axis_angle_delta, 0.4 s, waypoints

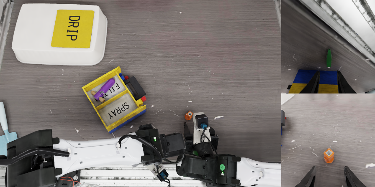R 158 -169 54, 86 10 -50, 13 -99 2, 49. L 94 18 58, 20 16 -97, -64 77 -1, 34. Camera -8 -7 851, 33 1 -94, 0 -100 -2

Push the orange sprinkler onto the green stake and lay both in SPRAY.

right position: 0.0 0.0 0.0; rotation: -0.97 0.23 0.02 0.1; gripper: 4.8
left position: 0.6 -0.3 -2.8; rotation: -0.76 0.61 -0.25 7.6; gripper: 3.3
